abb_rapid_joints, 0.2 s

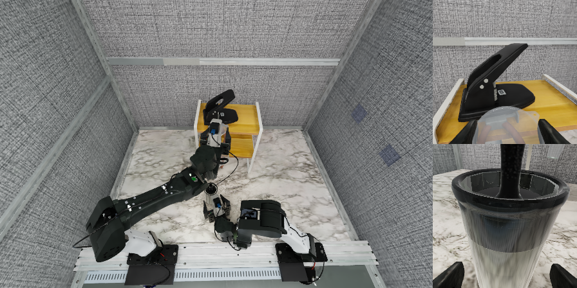R joints 77 131 39 78 57 11, 225 59 38, 93 34 -14, 35 -94 4, 83. L joints -52 80 61 27 -40 4, 347 35 399, 97 -21 11, -21 -98 2, 60. Camera -135 58 882, 65 -2 -76, -1 -100 1
T_ROB_R: MoveAbsJ [77.3,131.3,38.6,77.6,56.5,10.9], vmax, fine, tool0;
T_ROB_R: g_MoveTo 83.0;
T_ROB_L: MoveAbsJ [-51.8,80.1,61.4,26.5,-39.6,4.1], vmax, fine, tool0;
T_ROB_L: g_MoveTo 59.7;

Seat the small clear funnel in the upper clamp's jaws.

T_ROB_R: MoveAbsJ [75.6,132.6,40.7,79.7,54.3,9.9], vmax, fine, tool0;
T_ROB_R: g_MoveTo 84.1;
T_ROB_L: MoveAbsJ [-50.9,82.0,58.3,30.3,-38.6,4.5], vmax, fine, tool0;
T_ROB_L: g_MoveTo 19.1;
